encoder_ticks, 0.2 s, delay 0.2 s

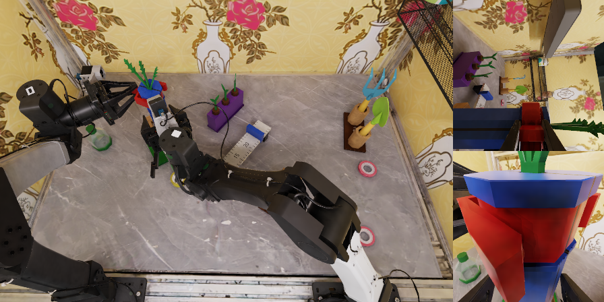R joints 57 129 88 36 27 3, 409 187 201, 86 50 -7, 51 -86 -1, 66. L joints 12 98 54 45 70 -86, 428 234 272, 53 -85 0, -8 -5 100, 22. Camera 10 -9 726, 49 3 -87, 2 -100 -2
2692,3519,3050,2459,2350,2081,66,2180,3158,2665,2556,2847,1071,22

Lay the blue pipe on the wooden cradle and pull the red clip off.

2686,3515,3067,2447,2339,2077,66,2180,3159,2666,2556,2847,1071,18
